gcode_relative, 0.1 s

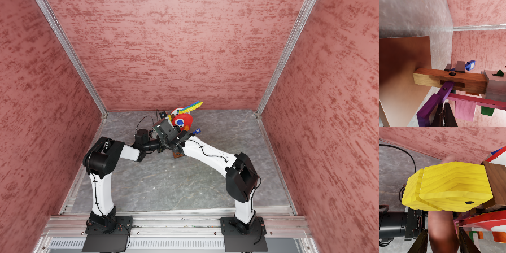R 383 44 233, 77 19 -60, 34 -93 14, 33. L 420 45 87, 38 -89 -25, 5 -25 97, 0. Camera -124 -60 889, 64 0 -77, 0 -100 0

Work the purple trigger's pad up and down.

T1 G91 G1 X0.9 Y-0.8 Z0.0 A-0.1 B0.2 C0.0 S0.0
